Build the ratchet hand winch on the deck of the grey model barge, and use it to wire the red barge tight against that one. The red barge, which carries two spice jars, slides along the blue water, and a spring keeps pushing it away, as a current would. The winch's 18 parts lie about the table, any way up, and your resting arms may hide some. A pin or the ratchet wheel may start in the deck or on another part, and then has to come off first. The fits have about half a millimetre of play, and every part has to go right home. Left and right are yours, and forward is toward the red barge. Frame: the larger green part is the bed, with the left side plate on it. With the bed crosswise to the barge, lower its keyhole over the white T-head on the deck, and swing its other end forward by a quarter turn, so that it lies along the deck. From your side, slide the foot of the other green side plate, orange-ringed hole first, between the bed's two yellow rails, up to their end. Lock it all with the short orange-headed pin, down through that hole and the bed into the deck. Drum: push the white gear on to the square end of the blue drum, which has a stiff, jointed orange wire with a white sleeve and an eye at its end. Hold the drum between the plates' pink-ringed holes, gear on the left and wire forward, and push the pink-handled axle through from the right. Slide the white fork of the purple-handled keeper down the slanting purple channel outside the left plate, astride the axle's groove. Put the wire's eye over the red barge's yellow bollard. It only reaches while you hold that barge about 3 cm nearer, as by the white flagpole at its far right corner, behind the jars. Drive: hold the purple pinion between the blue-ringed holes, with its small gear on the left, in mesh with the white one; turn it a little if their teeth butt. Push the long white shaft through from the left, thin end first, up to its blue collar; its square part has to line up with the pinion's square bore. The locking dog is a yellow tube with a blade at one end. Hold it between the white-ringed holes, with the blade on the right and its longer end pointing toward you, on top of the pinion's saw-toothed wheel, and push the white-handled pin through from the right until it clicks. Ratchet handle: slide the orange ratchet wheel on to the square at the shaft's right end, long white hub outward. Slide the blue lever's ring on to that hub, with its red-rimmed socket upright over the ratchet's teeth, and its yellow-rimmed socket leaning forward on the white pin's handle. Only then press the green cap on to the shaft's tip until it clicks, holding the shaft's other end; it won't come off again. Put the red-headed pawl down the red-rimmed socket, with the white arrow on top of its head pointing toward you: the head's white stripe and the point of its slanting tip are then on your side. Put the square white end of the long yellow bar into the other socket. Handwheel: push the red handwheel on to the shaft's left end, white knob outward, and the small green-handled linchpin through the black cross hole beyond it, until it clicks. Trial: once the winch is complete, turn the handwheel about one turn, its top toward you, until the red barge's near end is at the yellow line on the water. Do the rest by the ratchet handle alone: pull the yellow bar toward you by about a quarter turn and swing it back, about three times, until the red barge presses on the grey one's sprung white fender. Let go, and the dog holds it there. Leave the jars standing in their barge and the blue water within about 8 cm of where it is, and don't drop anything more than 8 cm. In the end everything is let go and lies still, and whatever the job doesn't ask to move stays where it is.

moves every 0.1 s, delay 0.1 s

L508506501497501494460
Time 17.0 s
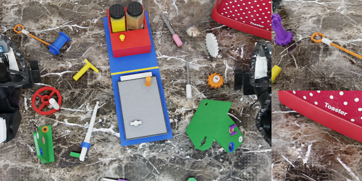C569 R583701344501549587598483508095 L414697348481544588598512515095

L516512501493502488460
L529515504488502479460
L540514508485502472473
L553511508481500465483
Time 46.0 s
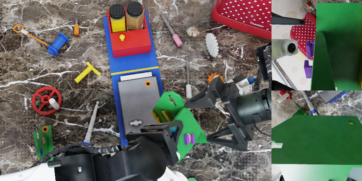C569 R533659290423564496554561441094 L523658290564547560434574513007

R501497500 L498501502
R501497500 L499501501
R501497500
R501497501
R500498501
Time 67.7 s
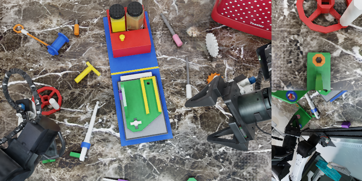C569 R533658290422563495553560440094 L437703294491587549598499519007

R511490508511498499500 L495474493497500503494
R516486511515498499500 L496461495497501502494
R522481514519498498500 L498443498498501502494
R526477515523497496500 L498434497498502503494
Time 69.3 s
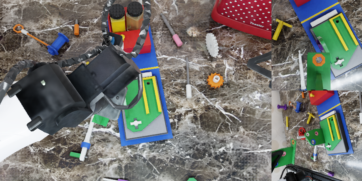C569 R559635306435564542566574489094 L488658308515589542593501464007

R503499500 L590514504504528494494
R502499500 L590518503504528493494
L587525501505527493494
L586529501505527492494
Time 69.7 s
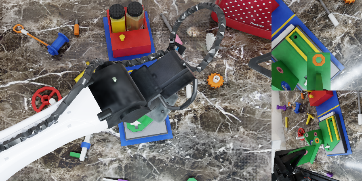C569 R560635306436564542566574489094 L514667309525590536581501442007

L580534499505526492494
L577536498505525492494
L568534496505523492494
L562530494505521492494
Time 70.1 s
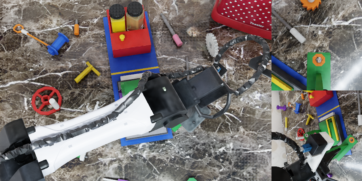C569 R560634306436564543567574490094 L535685308533590530567501425007

L552523494504518492494
L544518495504515492494
L533513498503511492494
L524511499503507493494
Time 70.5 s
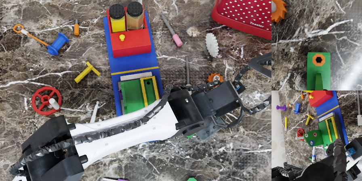C569 R560634306436564543567574490094 L546698306537589525556500417007

L517509500502505494494
L511512498502505496494
L508513497501505498494
L506513497501505499494
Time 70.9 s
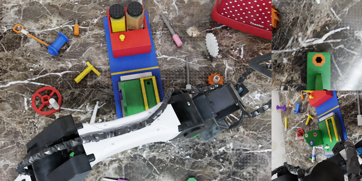C569 R560634306436564543567574490094 L549701306541588526554500416007

L507508497501504498494
L507505497501504498494
L508502497501504498494
L508501497500504498494
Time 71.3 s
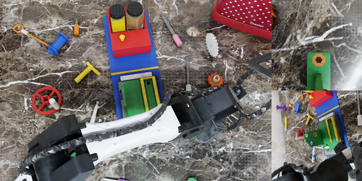C569 R560634306436564543567574490094 L549703306540588526554500416007

L507501497500504498494
L507501497500504498494
L506501498501504498494
L505501498501503499494
L503501498
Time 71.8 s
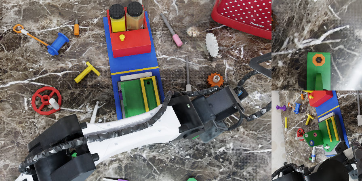C569 R560634306436564543567574490094 L550704306542587525552500415007

hold
hold
hold
hold
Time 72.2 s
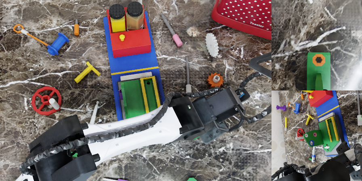C569 R560634306436564543567574490094 L551704305543587525551500414007

R500500500500500500460 L499501500499499500528
R500500500500500500460 L499501500499499500528
R500500500500500500460 L499500500500500500520
R500500500500500500468 L498499500
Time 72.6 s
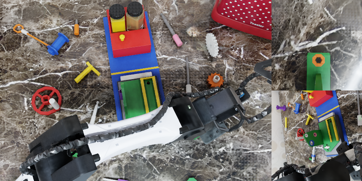C569 R560634306436564543567574490050 L551704305543587525551500414033

R500500500500500500477 L495496498
R500500500500500500493 L493492497500500501500
L489483495
L487471493500500500500
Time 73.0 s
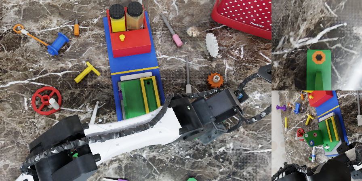C569 R560634306436564543567574490023 L550705305542587525550500414033

L482462491
L481452490
L481451492
L481455493501499499500
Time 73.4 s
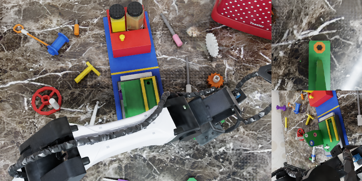C569 R560634306436564543567574490023 L547699303542588524550500414033

R501500500 L475464502500496500500
R501501500499501500500 L470470511500494501500
R499507501495503500500 L460468521499491501500
R497513501490504499500 L452464529499488501500
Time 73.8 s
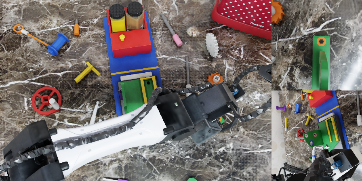C569 R560634306437564543567573489023 L542691303542587525551500414033

R494525502482508498500 L441457534500486501500
R492535503475511497500 L434453534500484500500
R489550503468517494500 L429454529500484500500
R488559504464523491500 L427456526500484500500
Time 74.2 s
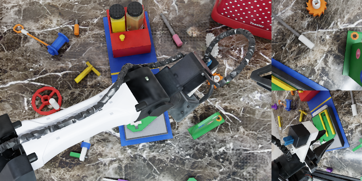C569 R557640306440572534568569474023 L527681316538587531563500422033

R486568502463528485500 L432462519500485501500
R486571501465531480500 L438467514499486501500
R485571499471533475500 L447473507499488501500
R486569498477533472500 L452477504499490501500
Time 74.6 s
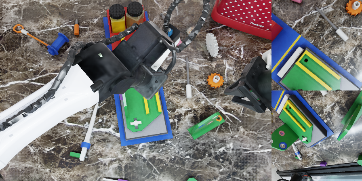C569 R549660304456589512568542440023 L508670324534587537574500433033

R488561496486531472500 L462482500500492501500
R490555496492529473500 L469483499500493500500
R494545495497524477500 L479487497500496500500
R496538495500520480500 L485489497500497500500
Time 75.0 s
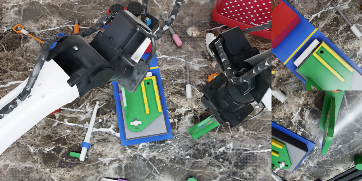C569 R542678300482598501561512422023 L499666326531587539579500438033

R500529495501514485500 L488490496
R501523493500509488500 L490490496
R504515495500506491500 L490490496
R505511496500504493500 L490490497
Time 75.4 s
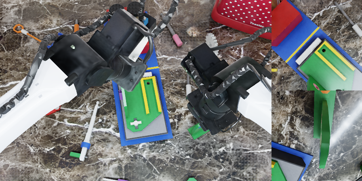C569 R539685299494600502553505415023 L498666326530587538579500439033

R506508497500503494500 L492490497
R507508496500502495500 L494493498
R507508495499502495500 L497497499
R506508495499501495500
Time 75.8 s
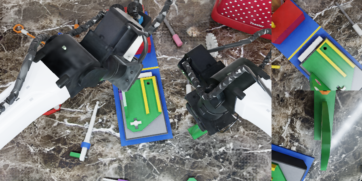C569 R539686299495600503551505414023 L496663325530587539580499440033

R505505496499501496500
R503503498
R503502498
R502502498
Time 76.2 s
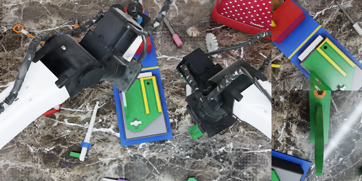C569 R540687298498600503550504414023 L496663325530587539580499440033

R501501498
hold
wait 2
R499506501500500501500
R497512504501500501500
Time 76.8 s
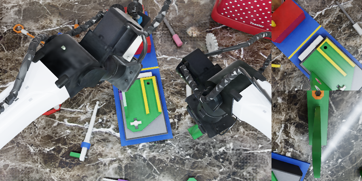C569 R540688298499600503550503414023 L496663325530587539580499440033

R496520505
R494524507503500502500
R494526507503500502500
R495525507503500502500
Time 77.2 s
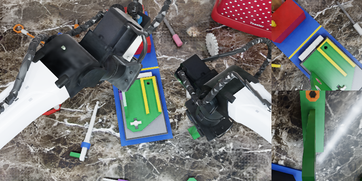C569 R541695297501600501550500414023 L496663325530587539580500440033

R495521508503500502500
R495517508503500502500
R496513507503500502500
R497510505502500502500
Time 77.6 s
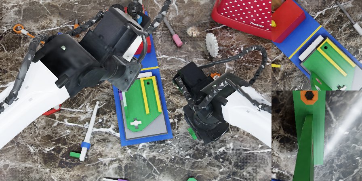C569 R541702297502600500550499414023 L496663325530587539580500440033

R498506504
R497503505
R497501505
R498500505
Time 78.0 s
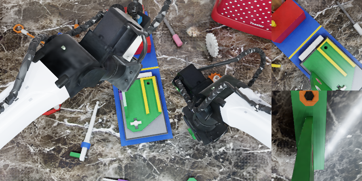C569 R541704297501600500550500414023 L496663325530587539580500440033

R498500504
R498500504
R498500503
R499500502
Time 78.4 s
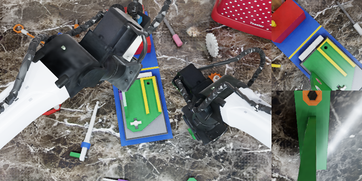C569 R540704297501600501550501414023 L496663325530587539580500440033

hold
hold
hold
hold
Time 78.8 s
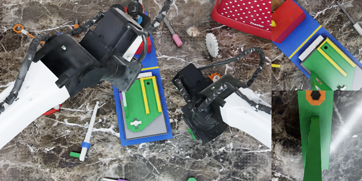C569 R540704298500600502550502414023 L496664325530587539580500440033

R500500500500500500477
R500500500500500500477
R500500500500500500492
R500500500500500500494
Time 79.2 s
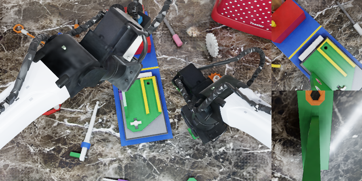C569 R540704298500600502550501414007 L496664325530587539580500440033

R500500500500500500494
R500500500500500500494
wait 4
R502493497499499499494 L501499499496497499466
R504486494497499498494 L502498498492494498466
R503474493497496498494 L503495500487489496487
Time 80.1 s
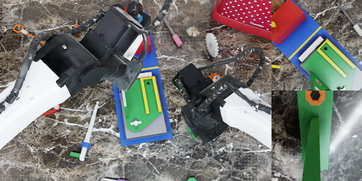C569 R540704298501600501551501414007 L496663326530587540581499441006

R500462494498492499494 L502494498482486494500
R489457494500480500494 L502492499476481492500
R482456490500469501494 L503491498472477491500
R474462484500458500494 L502493497467472489500
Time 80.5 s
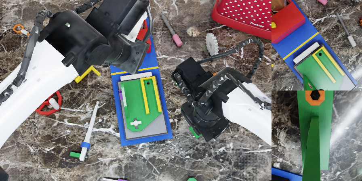C569 R539695297501600500559499420007 L499658331531588535588486455000

R471467482500452500494 L500496493464468487500
R470476481500449499494 L496502490460465486500
R469484482500449499494 L495504488459462485500
R470494483500452499494 L494506487458461484500
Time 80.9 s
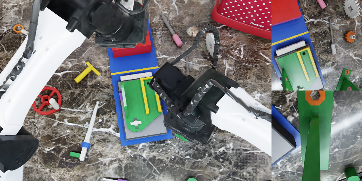C569 R528687292500600501590501456007 L501653337537590523593464491000

R470499484501454499494 L494507487458461483500
R473502487502461500494 L496508490458461482500
R473504490503466502494 L498508494460462482500
R478508496503476503494 L502522501461465484500
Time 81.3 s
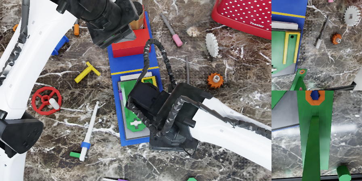C569 R520688285502600499600498499007 L498653338547588510578453541000

R482513500503484503494 L504535506463468485500
R490516501502492502494 L505552506471477489500
R495518501502496500494 L505563505479484492500
R497511501 L504564495488491495500
